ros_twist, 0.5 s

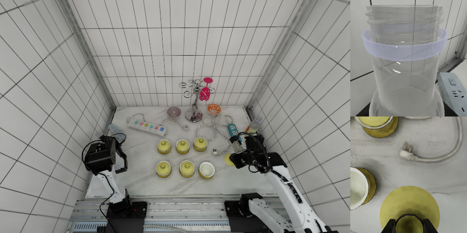R 216 -260 166, 43 19 -88, 40 -92 0, 28. L 359 506 109, 64 76 -9, 77 -64 1, 62. Camera -98 47 896, 64 1 -77, -1 -100 -1

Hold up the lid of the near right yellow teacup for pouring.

right_twist: {linear: {x: 0.000, y: 0.000, z: 0.000}, angular: {x: 0.00, y: 0.00, z: 0.00}}
right_gripper: {position: 0.021}
left_twist: {linear: {x: 0.000, y: 0.000, z: 0.003}, angular: {x: 0.01, y: -0.01, z: 0.02}}
left_gripper: {position: 0.092}
